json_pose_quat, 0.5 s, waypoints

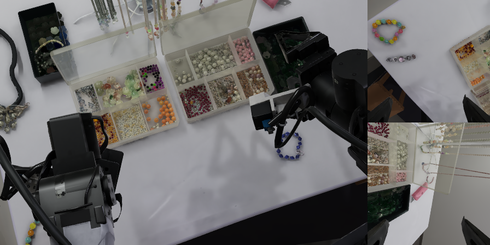R 345 -231 181, 83 2 -56, 56 1 83, 91. L 323 139 154, 18 3 -98, 72 -68 11, 91. Camera 163 70 1007, 21 -12 -97, -51 -86 0
{"right": {"position": [0.345, -0.231, 0.181], "rotation": [0.327, 0.617, 0.632, 0.336], "gripper": 0.091}, "left": {"position": [0.323, 0.139, 0.154], "rotation": [0.023, 0.912, 0.400, 0.089], "gripper": 0.091}}

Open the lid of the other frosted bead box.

{"right": {"position": [0.335, -0.235, 0.180], "rotation": [0.314, 0.611, 0.648, 0.330]}, "left": {"position": [0.324, 0.139, 0.154]}}
